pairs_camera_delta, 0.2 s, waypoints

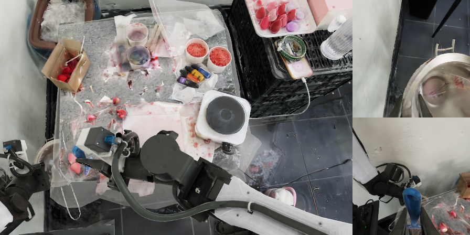R -173 72 467, -97 -11 21, 19 -88 44, 16. L -393 139 702, -16 -31 94, 97 -22 10, 19. Camera 682, 5 -29 -96

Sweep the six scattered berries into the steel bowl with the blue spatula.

R: position x=-12 y=-4 z=+30 rotation rx=-2.2 ry=+2.3 rz=-0.8 grip=-16 | L: position x=+1 y=+1 z=+0 rotation rx=-0.4 ry=+0.1 rz=+0.4 grip=-18
